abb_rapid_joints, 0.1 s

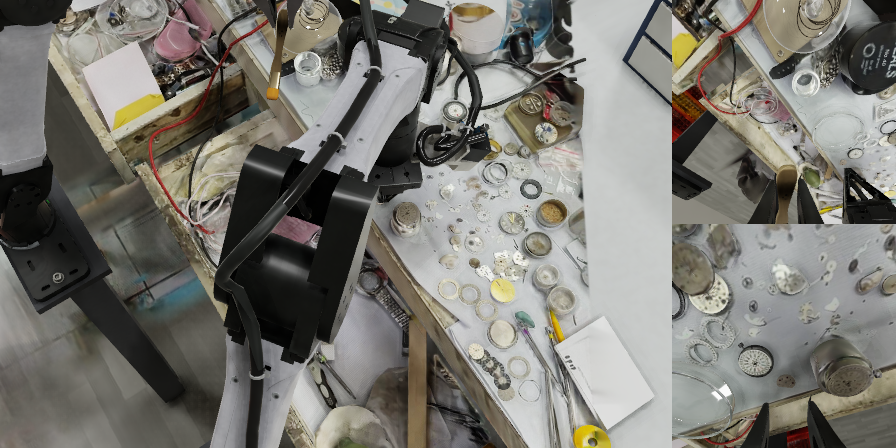R joints 34 134 114 -71 1 62, 372 22 39, -1 -1 -100, -47 -89 1, 26. L joints 0 114 108 -87 6 -53, 364 216 154, -5 -9 -99, 81 -59 2, 13. Camera 83 -305 823, 25 36 -90, 83 -56 0
T_ROB_R: MoveAbsJ [33.8,133.8,113.5,-71.2,0.6,62.1], vmax, fine, tool0;
T_ROB_R: g_MoveTo 26.0;
T_ROB_L: MoveAbsJ [0.0,113.8,108.2,-87.4,5.8,-53.3], vmax, fine, tool0;
T_ROB_L: g_MoveTo 13.4;

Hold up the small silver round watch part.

T_ROB_R: MoveAbsJ [33.8,133.8,113.5,-71.2,0.6,62.2], vmax, fine, tool0;
T_ROB_R: g_MoveTo 25.5;
T_ROB_L: MoveAbsJ [0.4,117.6,110.7,-88.6,7.6,-57.6], vmax, fine, tool0;
T_ROB_L: g_MoveTo 7.3;
